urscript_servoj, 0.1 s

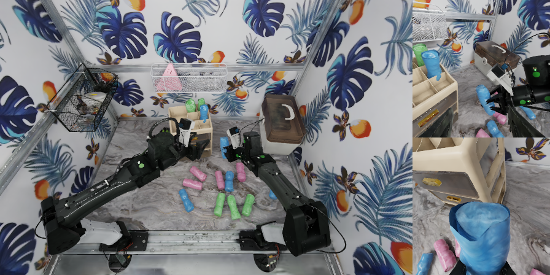R joints 13 76 54 -15 -25 2, 362 -148 197, 61 58 -55, 51 -81 -29, 27. L joints -52 78 74 -8 -7 -11, 300 -35 360, 70 -67 -23, -66 -74 16, 67. Camera -116 -58 886, 62 0 -78, 0 -100 0
servoj([0.2338, 1.3194, 0.9460, -0.2656, -0.4291, 0.0372]) # right
rq_move(182) # right
servoj([-0.8998, 1.3639, 1.2860, -0.1347, -0.1260, -0.1988]) # left
rq_move(74) # left

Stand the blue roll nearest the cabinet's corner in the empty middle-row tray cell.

servoj([0.2379, 1.2569, 0.9041, -0.0270, -0.6114, -0.0483]) # right
rq_move(255) # right
servoj([-0.9037, 1.3707, 1.2872, -0.1369, -0.1282, -0.2019]) # left
rq_move(71) # left
